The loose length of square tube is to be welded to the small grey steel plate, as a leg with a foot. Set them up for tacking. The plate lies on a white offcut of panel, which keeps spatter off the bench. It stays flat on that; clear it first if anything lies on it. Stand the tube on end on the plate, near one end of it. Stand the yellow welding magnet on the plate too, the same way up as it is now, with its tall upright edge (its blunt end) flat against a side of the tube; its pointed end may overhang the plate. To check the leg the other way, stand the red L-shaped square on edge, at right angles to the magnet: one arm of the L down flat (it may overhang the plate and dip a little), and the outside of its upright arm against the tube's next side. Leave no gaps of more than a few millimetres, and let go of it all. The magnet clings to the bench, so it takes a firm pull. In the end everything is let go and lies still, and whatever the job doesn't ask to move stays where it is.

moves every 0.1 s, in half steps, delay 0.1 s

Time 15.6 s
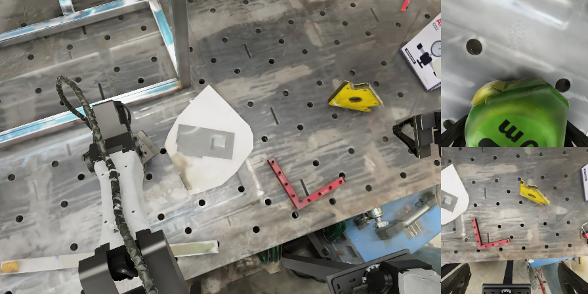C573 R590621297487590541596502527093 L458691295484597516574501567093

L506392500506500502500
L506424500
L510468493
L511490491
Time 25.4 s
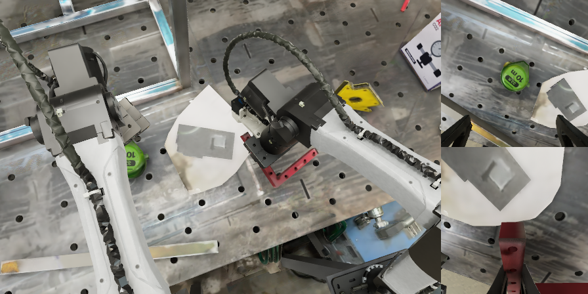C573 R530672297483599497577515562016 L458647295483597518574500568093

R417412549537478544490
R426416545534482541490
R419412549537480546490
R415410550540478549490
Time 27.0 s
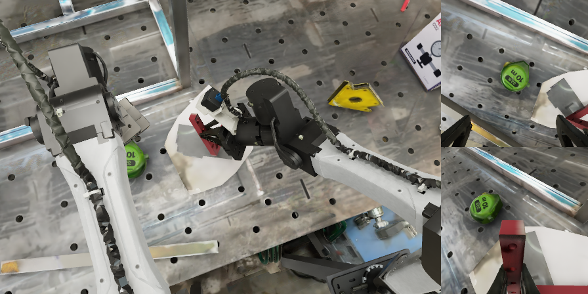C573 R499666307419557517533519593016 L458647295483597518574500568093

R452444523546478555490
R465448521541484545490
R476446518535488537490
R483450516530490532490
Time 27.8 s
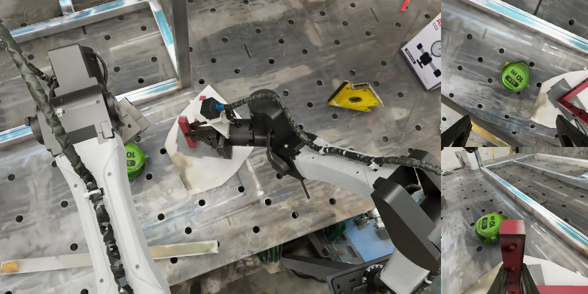C573 R492668309406533513517509598016 L458647295483597518574500568093

R495458511521498521490
R497456512518498518490
R497456512516500515490
R497454512516500515490
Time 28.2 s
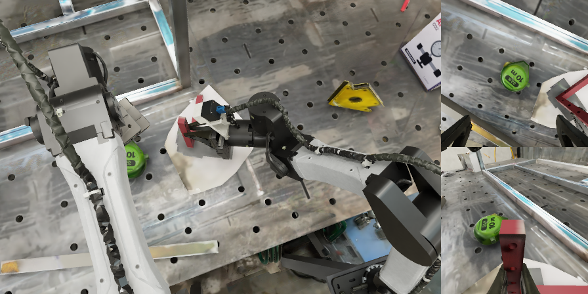C573 R491669309405530513516507599016 L458647295483597518574500568093

R497454512516500515490
R497458512514500515490
R497464510513500512490
R498472506510500509490
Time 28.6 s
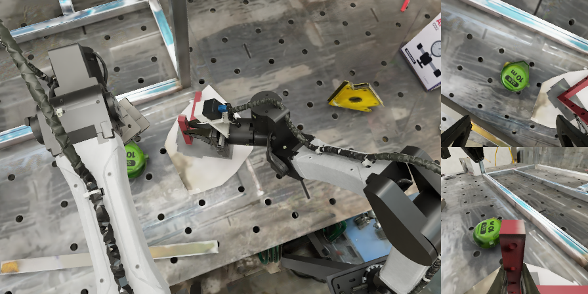C573 R491666310404526514515504599016 L458647295483597518574500568093

R499480502507500506490
R500488500
R500492500
R500494500
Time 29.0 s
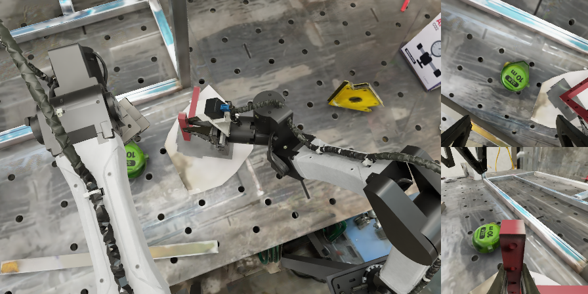C573 R491664310404522514515502599016 L458647295483597518574500568093

R500494500
R500496500
R500496500
R500496500
R500496500
R500496500
hold
hold
R500496500
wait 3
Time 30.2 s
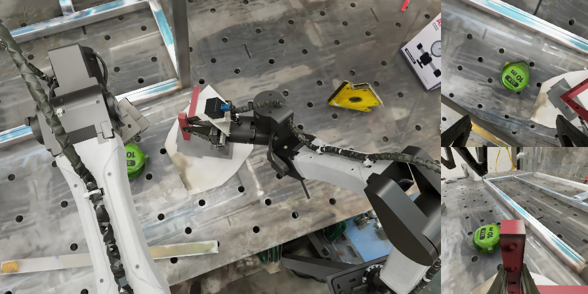C573 R491664310404522514515501599016 L458647295483597518574500568093

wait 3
R502514501501500502490
R503522503503498505490
R503528503502498507490
R503532505502498507490
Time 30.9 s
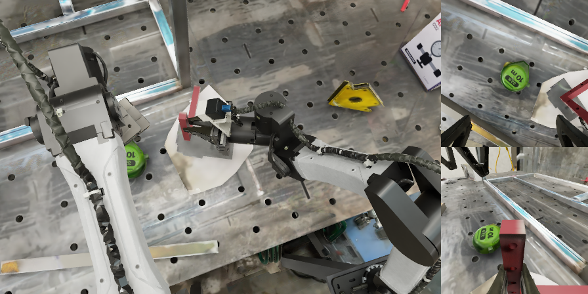C573 R491663310403521515515501599016 L458647295483597518574500568093

R501540502
R502544501
R501544498499496502490
R501546498
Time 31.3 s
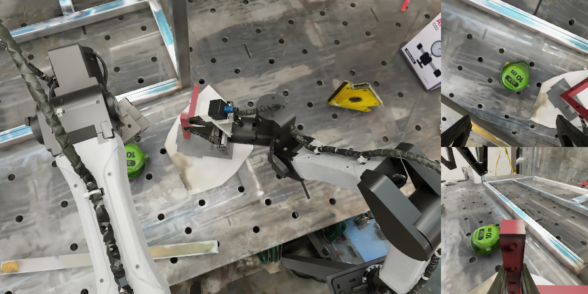C573 R491664310403518515515500599016 L458647295483597518574500568093

R502546501
R502542499
R502534499
R501530498
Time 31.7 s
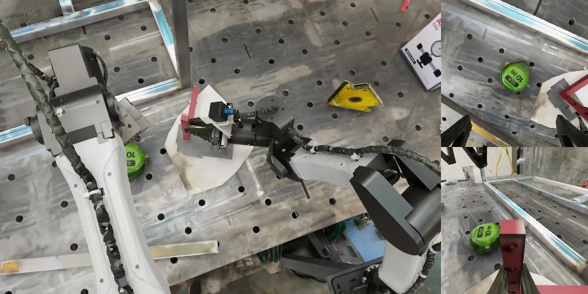C573 R491667311403517515515499599016 L458647295483597518574500568093

R501530498
R501532498
R502528499
R502518501
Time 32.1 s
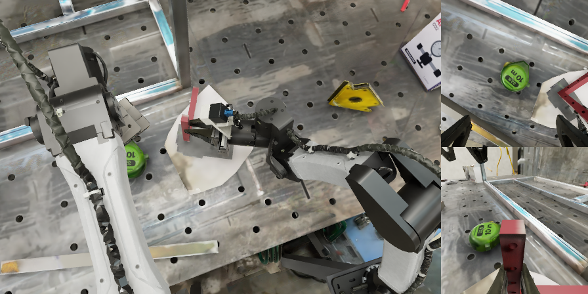C573 R491668310402517514514499599016 L458647295483597518574500568093

R502504501
hold
hold
hold
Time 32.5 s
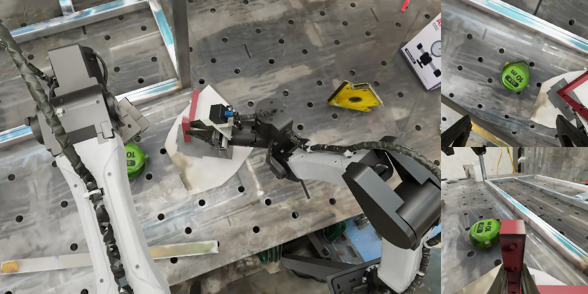C573 R492670310402517514514500599016 L458647295483597518574500568093

hold
R500504500
R498506499
R500506500
R500506500
R500504500500500500535
R500504500500500500535
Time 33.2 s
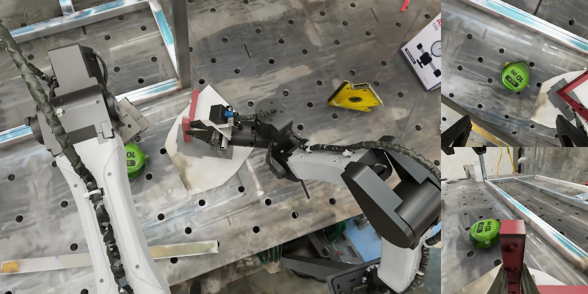C573 R492670310402517513514500599019 L458647295483597518574500568093

R500506500498500499527
R500510500
R501512498
R500510500
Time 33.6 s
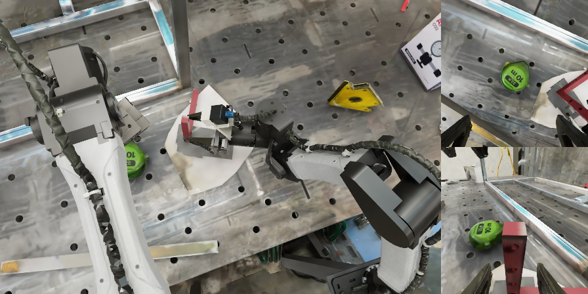C573 R492670310402516513513499599050 L458647295483597518574500568093

R500508500
R518492497
R535474496
R559448490
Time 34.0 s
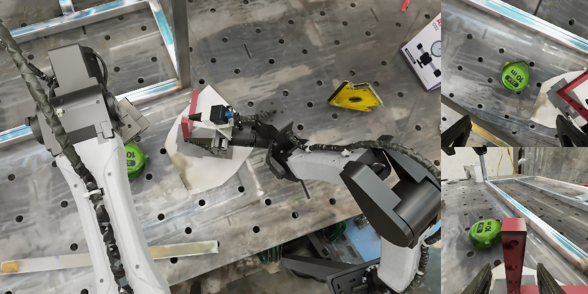C573 R493671310402517513514500599050 L458647295483597518574500568093

R572410488
R549408489509498505500
R524432490509496505500
R504474487506496502500
